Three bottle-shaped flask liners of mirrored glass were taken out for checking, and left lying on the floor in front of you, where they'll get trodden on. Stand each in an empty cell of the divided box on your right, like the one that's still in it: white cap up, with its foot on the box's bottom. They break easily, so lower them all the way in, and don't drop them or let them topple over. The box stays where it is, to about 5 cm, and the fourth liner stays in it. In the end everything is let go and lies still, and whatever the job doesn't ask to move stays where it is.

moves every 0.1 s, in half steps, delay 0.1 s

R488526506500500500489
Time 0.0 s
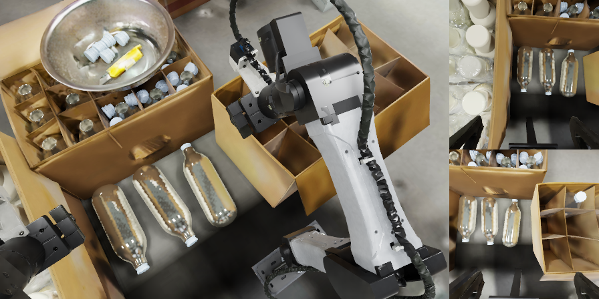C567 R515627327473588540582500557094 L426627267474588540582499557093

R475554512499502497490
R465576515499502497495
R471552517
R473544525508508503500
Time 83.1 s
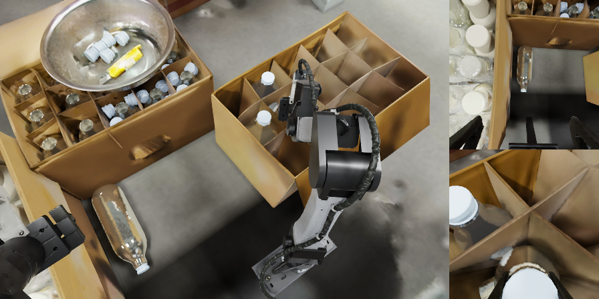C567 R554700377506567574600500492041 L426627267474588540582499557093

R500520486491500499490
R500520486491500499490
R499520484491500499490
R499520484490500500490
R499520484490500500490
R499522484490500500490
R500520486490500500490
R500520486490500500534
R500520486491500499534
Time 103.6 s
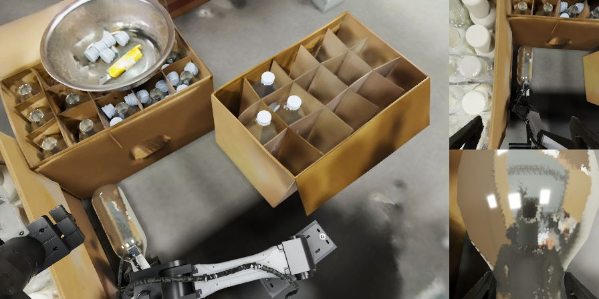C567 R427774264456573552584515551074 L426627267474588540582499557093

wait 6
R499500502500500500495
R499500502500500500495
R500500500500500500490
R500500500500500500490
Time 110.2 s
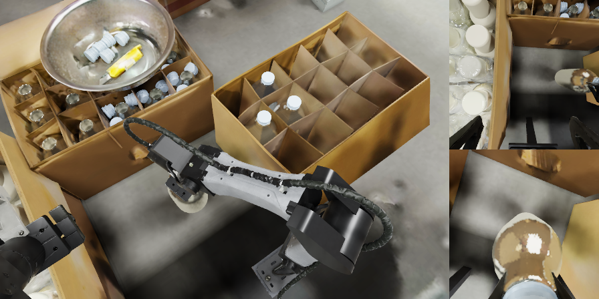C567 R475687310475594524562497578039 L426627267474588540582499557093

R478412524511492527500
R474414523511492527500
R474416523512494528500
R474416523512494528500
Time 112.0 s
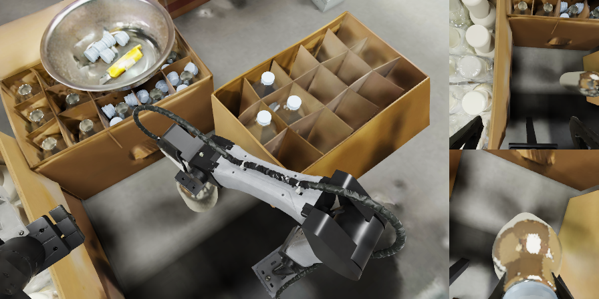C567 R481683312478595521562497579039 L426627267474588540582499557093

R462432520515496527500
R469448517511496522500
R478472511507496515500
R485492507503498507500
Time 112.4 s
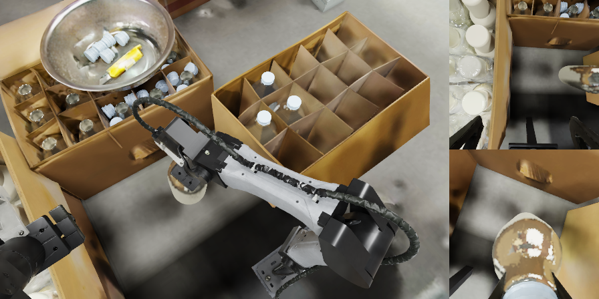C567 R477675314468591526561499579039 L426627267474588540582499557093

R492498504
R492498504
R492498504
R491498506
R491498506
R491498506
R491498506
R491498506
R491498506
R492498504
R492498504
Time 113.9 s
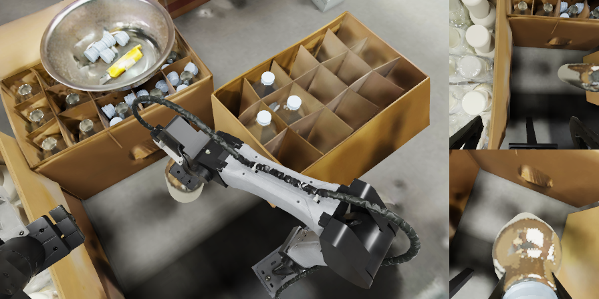C567 R476674314466590526560500580039 L426627267474588540582499557093

hold
hold
R496502502
R496502502
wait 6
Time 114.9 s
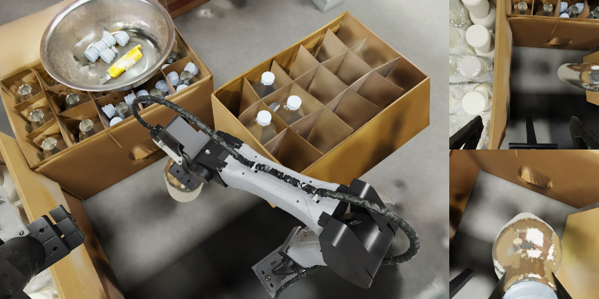C567 R476674314466590526560500580039 L426627267474588540582499557093

hold
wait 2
R522456503502506504490
R543412505507510507490
R563372507509516511490
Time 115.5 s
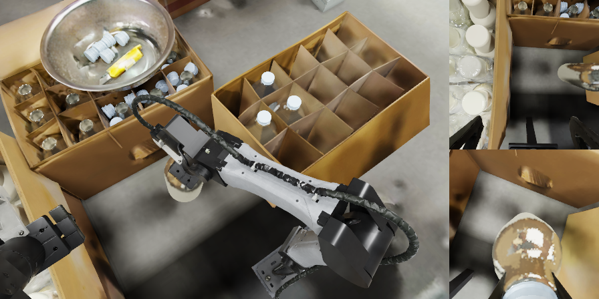C567 R476673315466590526561500579039 L426627267474588540582499557093

R574346505514518512490
R577344502514518512490
R577358498510518507490
R581372493505518503490
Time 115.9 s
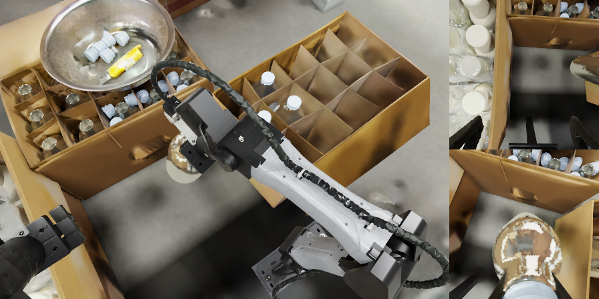C567 R483652318460585536567501574039 L426627267474588540582499557093

R581380488504518501490
R588384488506522502490
R592382486508524503490
R609396493508534503490
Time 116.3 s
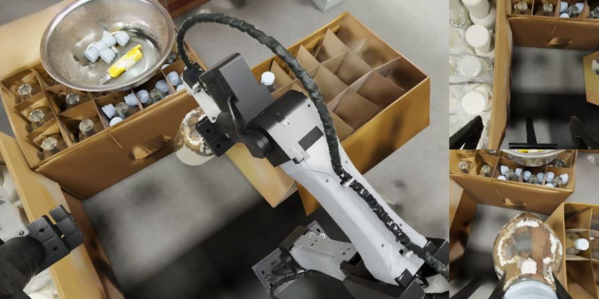C567 R495628320461581545576500565039 L426627267474588540582499557093

R623408498508540503490
R620448503504544501490
R610478503501542498490
R585496500499534497490
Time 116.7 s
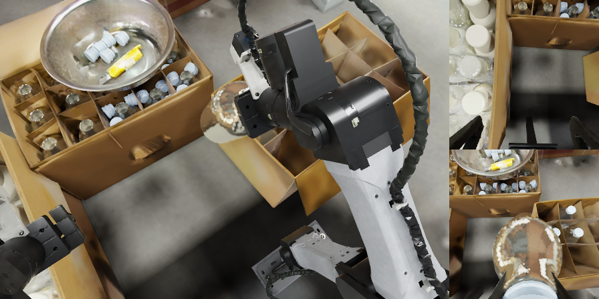C567 R513613322471577556589500546039 L426627267474588540582499557093

R578502503498532499490
R578498510503534499490
R570494512506532502490
R573494514507534500490
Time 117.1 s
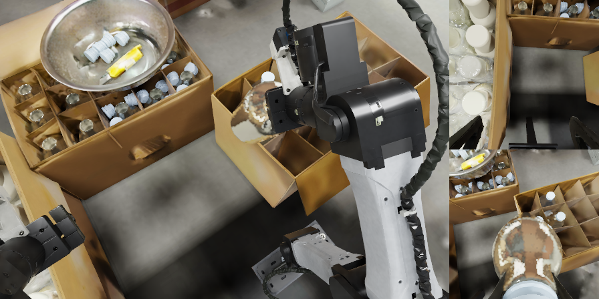C567 R527615324483580558596500528039 L426627267474588540582499557093

R576496514507536500490
R569500513504532501490
R574502512503534499490
R577502512503534499490
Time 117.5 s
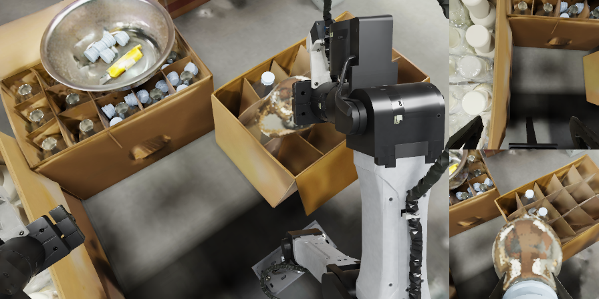C567 R539614326495579561600500509039 L426627267474588540582499557093

R570504512503532499490
R573504514501532498490
R573506517500532500490
R576506521500532500490
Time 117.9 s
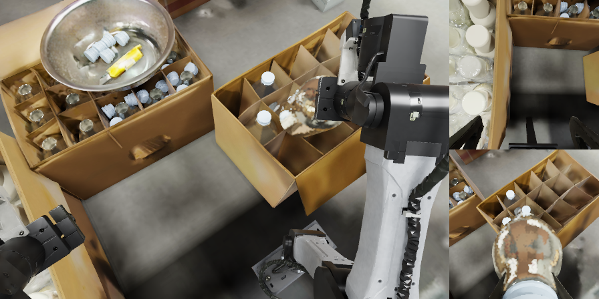C567 R551615326506580560600500490039 L426627267474588540582499557093

R551500518501520498490
R536502522501514498490
R529502525503510499490
R531506526500510500490
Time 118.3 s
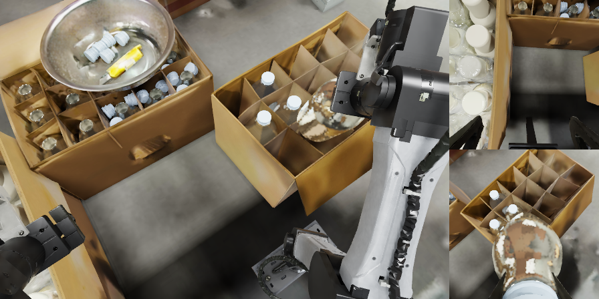C567 R560617328513582555598500478039 L426627267474588540582499557093

R532506527500510500490
R526504525501508498490
R521500522504506498490
R518498520504506498490
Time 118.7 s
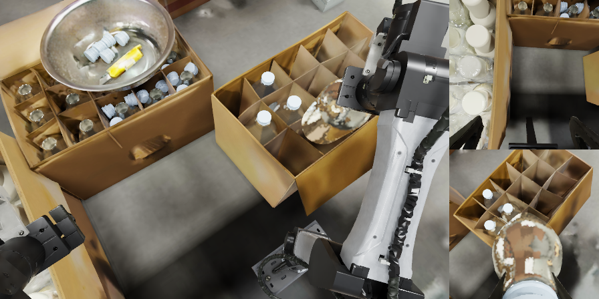C567 R564620330514585551596500474039 L426627267474588540582499557093

R521498519504506498490
R520498521504506498490
R519500518504506498490
R514496515505504496490
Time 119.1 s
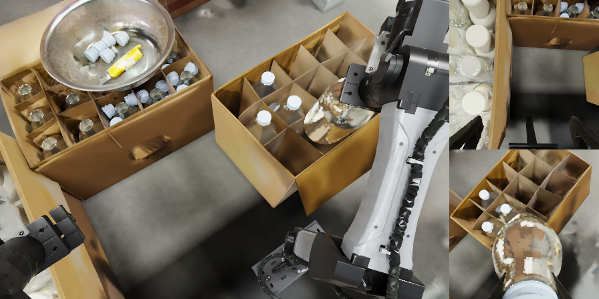C567 R566621332515586549596500471039 L426627267474588540582499557093

R511492512507504497490
R509492511507502497490
R508492510505502496490
R508494510505502496490
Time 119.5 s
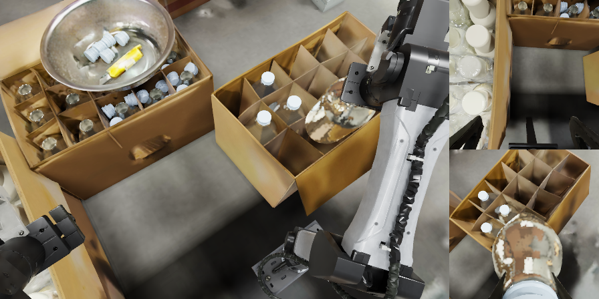C567 R566621332515586549596500471039 L426627267474588540582499557093

R506494509505502496490
R506494509505502496490
R506494509
R506494509
R506494509
R504494508
R504496505
R503498502
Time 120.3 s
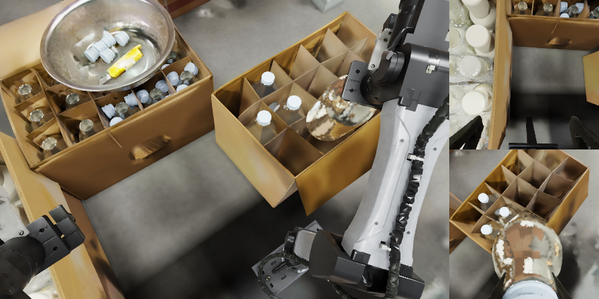C567 R567621333516585551596500471039 L426627267474588540582499557093

hold
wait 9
R503514507494500501490
R506524516491500503490
R510536524485500504490
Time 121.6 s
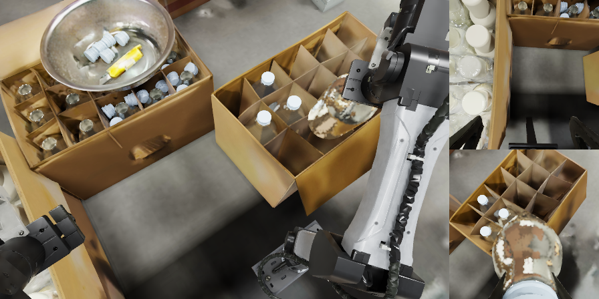C567 R567620334517584551595499470039 L426627267474588540582499557093

R511546530482500505490
R510548531482500505490
R509544528482500505490
R509542528484500506490
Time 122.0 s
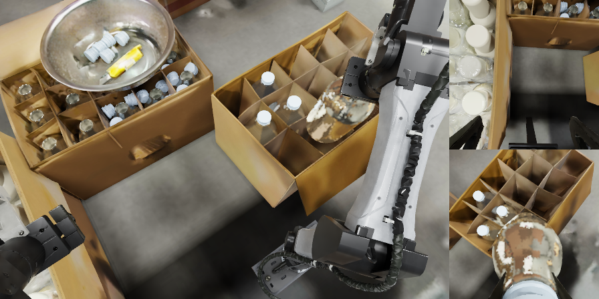C567 R569626338515588545595499470039 L426627267474588540582499557093

R511544527482500505490
R507542525482500505490
R507540522484500506490
R506538519484500506490
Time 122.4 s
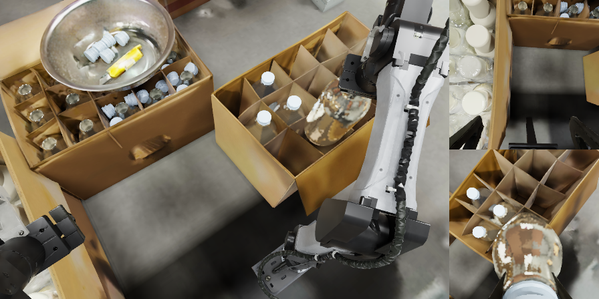C567 R570633343513591539595499470039 L426627267474588540582499557093

R506536519484500506490
R507546525478500507490
R508556530474500509490
R506576519477500508490
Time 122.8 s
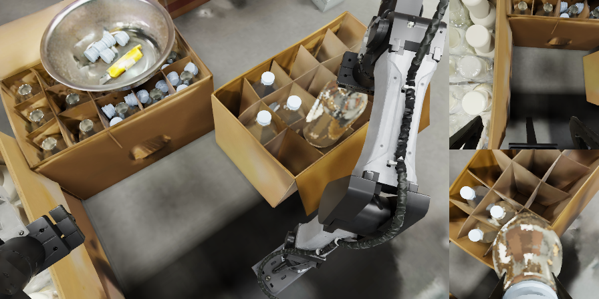C567 R572639349512594534595499470039 L426627267474588540582499557093

R501590503481500506490
R497588486485500504490
R495588482488500504490
R495580479493500503490
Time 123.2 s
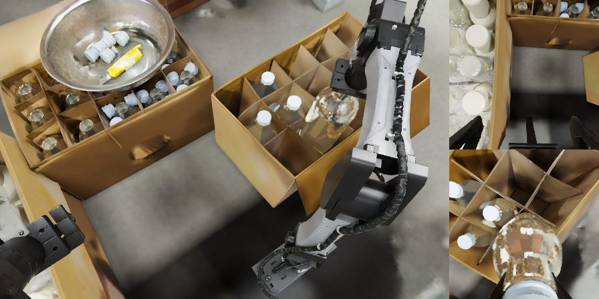C567 R573654353509596527595499470039 L426627267474588540582499557093

R495572479
R493570478
R494570481
R494568481
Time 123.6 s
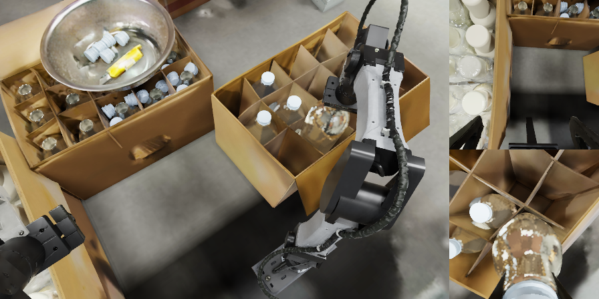C567 R573668353509596526596499470039 L426627267474588540582499557093

R494572481
R495576479493500503490
R495576479493500503490
R494582481492500502490
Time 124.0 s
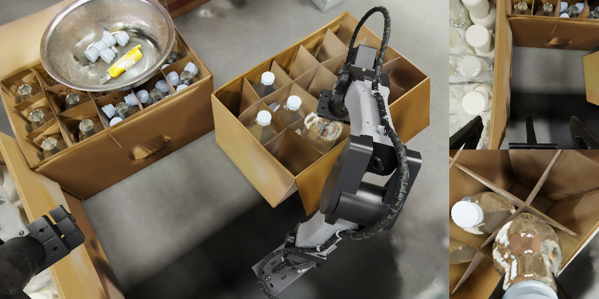C567 R573680352510595528595499470039 L426627267474588540582499557093

R494590481491500503490
R494594481488500504490
R495574479487500505490
R493566478488500504490
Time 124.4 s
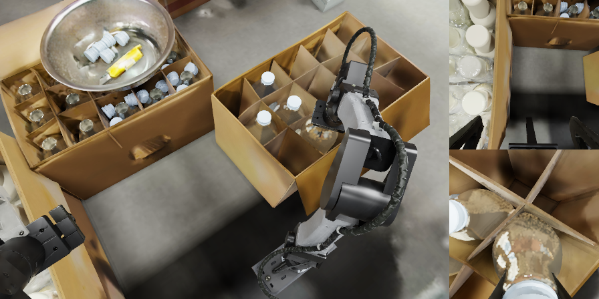C567 R573691352510595530595499470039 L426627267474588540582499557093

R493556478488500504490
R493558478488500504490
R493556475485500504490
R494552474485500504490
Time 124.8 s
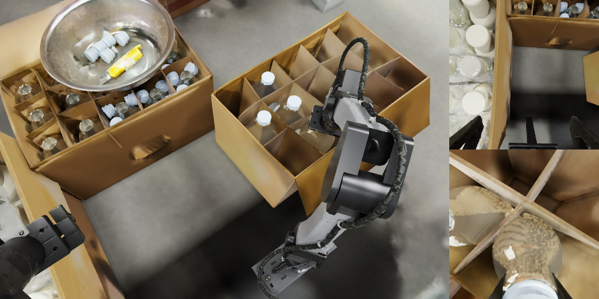C567 R573698353510595530595499470039 L426627267474588540582499557093

R494544474485500504490
R492542473487500505490
R492542473485500504490
R492542473485500504490
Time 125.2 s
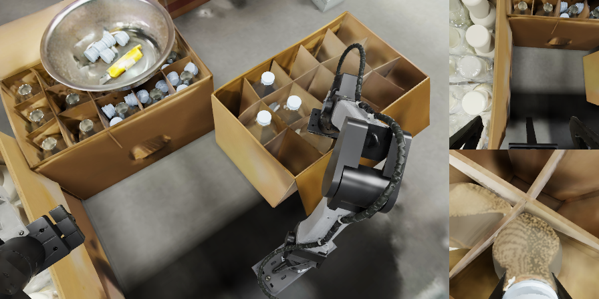C567 R573701353510595530595499470039 L426627267474588540582499557093

R492542473485500504490
R492538473485500504490
R493532471485500504490
R493526471485500504490
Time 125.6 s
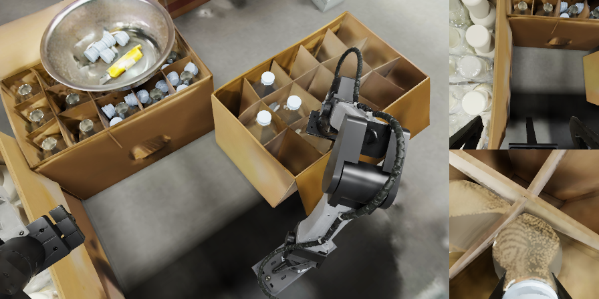C567 R573704353510595530595499470039 L426627267474588540582499557093

R492524470486500503490
R492524470487500505490
R492524473485500504490
R492522473485500504490
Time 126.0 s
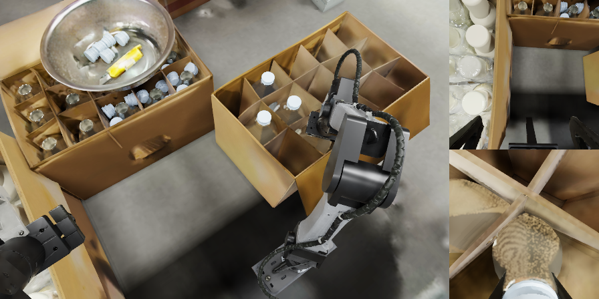C567 R573705353510595530595499470039 L426627267474588540582499557093

R492520473485500504490
R492520473485500504490
R492522473485500504490
R492520473485500504490
R492520473485500504490
R492520473485500504490
R492522473485500504490
R492520473485500504490
R492520473485500504490
R492518473487500505490
R492518473487500505490
R492518473487500505490
R492518473487500505490
R492518473487500505490
R492518473487500505490
R492518473488500504490
R494516474488500504490
R493516475488500504490
R493516475488500504490
R493516475488500504490
R493516475488500504490
R493516475488500504490
R493516475488500504490
R493516475488500504490
R493514478488500504490
R493514478491500503490
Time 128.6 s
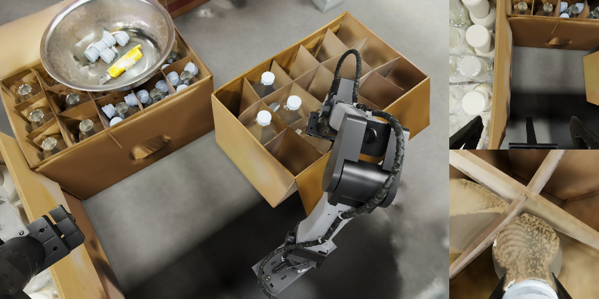C567 R573705353510595530595499470039 L426627267474588540582499557093

R493514478491500503490
R494514477491500503490
R494514477491500503490
R493514478491500503490
R493514478491500503490
R493514478491500503490
R493514478491500503490
R494514477491500503490
R493514478491500503535
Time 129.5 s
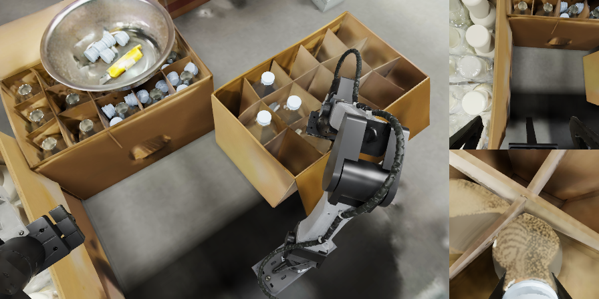C567 R573705353510595530595499470039 L426627267474588540582499557093

R493514478491500503535
R496510485493500503523
R505506493
R506506495
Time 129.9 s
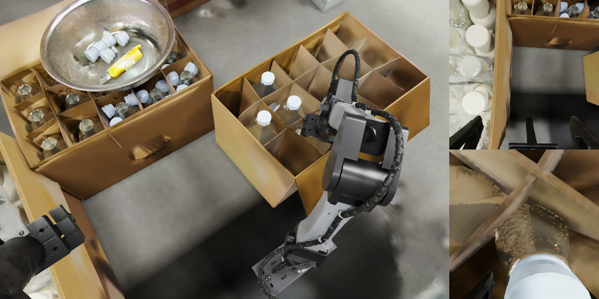C567 R572706351508596526596500471073 L426627267474588540582499557093

R506506495
R506506495
R506464495
R506422495
R508382496
R511350505508502496500
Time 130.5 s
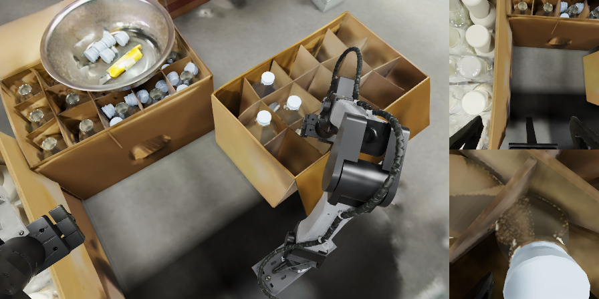C567 R571703348506598521596500471074 L426627267474588540582499557093

R510336514512502494500
R506342509511502495500
R502394501505500496500
R501440496
